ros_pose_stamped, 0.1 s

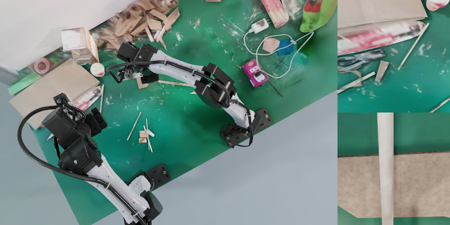R 368 12 42, 4 1 -100, 96 -27 4, 5. L 276 273 301, 46 1 -89, 0 -100 -1, 92. Camera 87 71 1225, 9 -5 -99, -48 -88 0
right_pose: {position: {x: 0.3681, y: 0.0125, z: 0.0424}, orientation: {x: 0.797, y: 0.604, z: 0.020, w: 0.007}}
right_gripper: {position: 0.0046}
left_pose: {position: {x: 0.2764, y: 0.2730, z: 0.3010}, orientation: {x: -0.971, y: -0.001, z: -0.238, w: 0.003}}
left_gripper: {position: 0.0918}

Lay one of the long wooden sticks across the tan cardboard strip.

right_pose: {position: {x: 0.3581, y: 0.0117, z: 0.0206}, orientation: {x: 0.792, y: 0.610, z: -0.007, w: -0.001}}
right_gripper: {position: 0.0000}
left_pose: {position: {x: 0.2764, y: 0.2730, z: 0.3011}, orientation: {x: -0.971, y: -0.001, z: -0.238, w: 0.003}}
